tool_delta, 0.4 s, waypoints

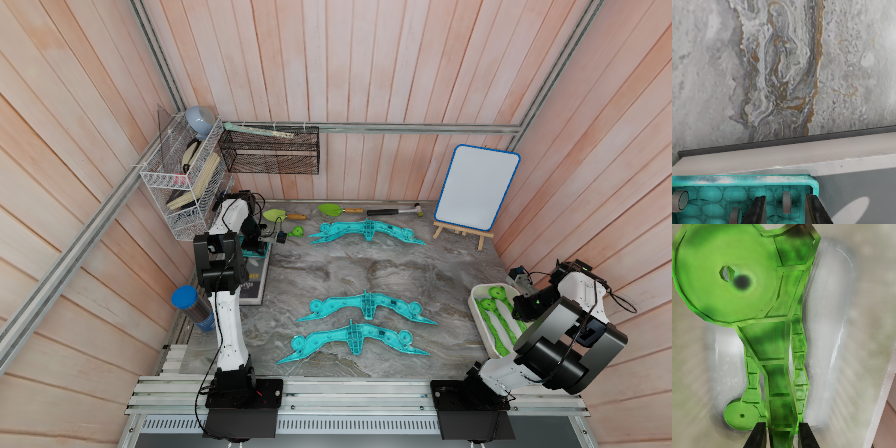R 546 779 316, -4 99 11, 99 2 14, 15. L -256 818 568, 17 98 -2, -11 -1 -99, 21. Camera 886, 1 76 65, 100 -1 0

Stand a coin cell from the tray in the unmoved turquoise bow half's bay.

R506503478497502500485 L500500500500500500499
